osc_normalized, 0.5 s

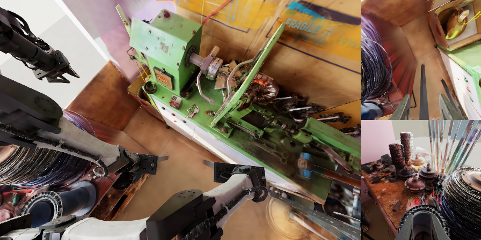R -197 449 346, -27 94 -19, 96 28 0, 24. L 308 485 284, 10 8 -99, 64 -77 0, 39. Camera 57 -2 666, 28 8 -96, 10 -99 -5

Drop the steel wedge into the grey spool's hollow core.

done
